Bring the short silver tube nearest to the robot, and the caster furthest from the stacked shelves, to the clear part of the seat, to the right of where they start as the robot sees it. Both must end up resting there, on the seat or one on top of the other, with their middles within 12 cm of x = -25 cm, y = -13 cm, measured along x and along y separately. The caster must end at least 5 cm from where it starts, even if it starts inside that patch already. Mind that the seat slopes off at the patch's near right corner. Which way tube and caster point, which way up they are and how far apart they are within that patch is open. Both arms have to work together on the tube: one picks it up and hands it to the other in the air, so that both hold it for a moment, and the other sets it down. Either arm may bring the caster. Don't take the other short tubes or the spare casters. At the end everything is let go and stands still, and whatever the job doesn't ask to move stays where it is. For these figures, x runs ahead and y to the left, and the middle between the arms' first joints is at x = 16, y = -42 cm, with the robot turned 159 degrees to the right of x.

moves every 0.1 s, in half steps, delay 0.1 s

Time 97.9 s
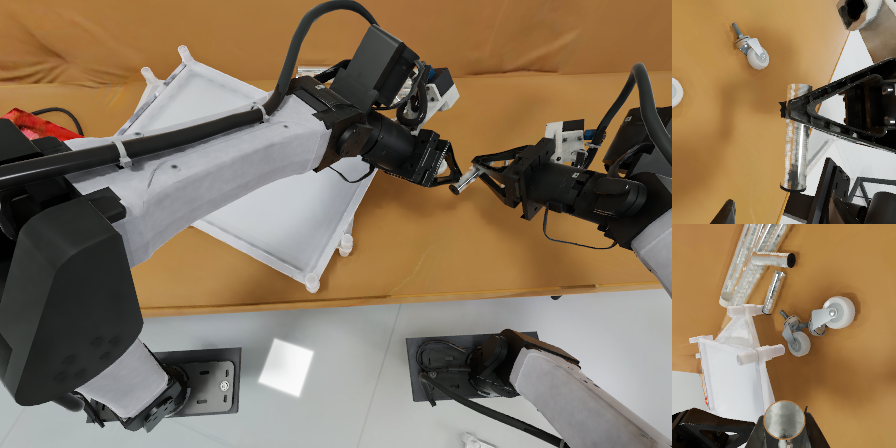C569 R557605317448559562549580466019 L543602310583556498544434439053

L504496498
L504496498
L506496497
L504496498
L504496498
L504496498
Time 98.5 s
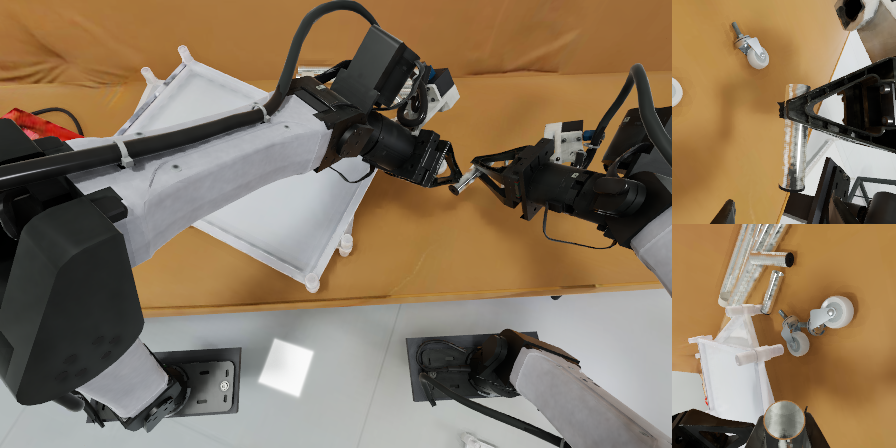C569 R557606317448559562549580465019 L543603310582556497543434439053

L504496498
L520504496
L532510494
L535518494
L525518499
L519514503
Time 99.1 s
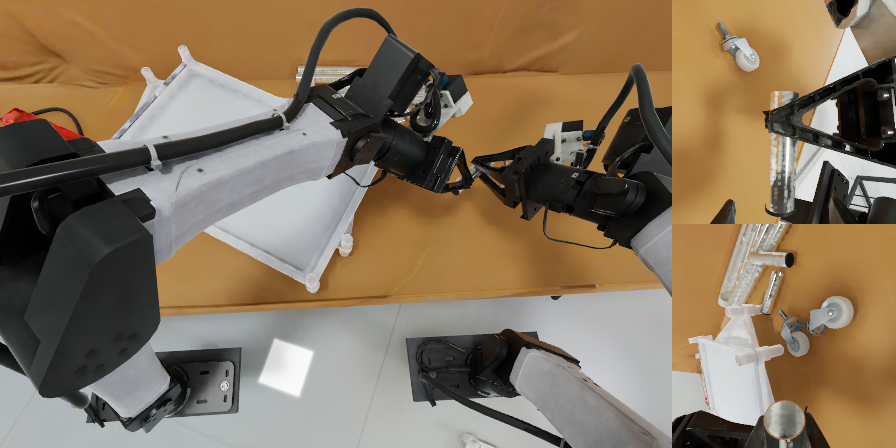C569 R557606317448559562549580465019 L548604308583555496541433438053

L516510506
L517510505
L516510504
L514512505
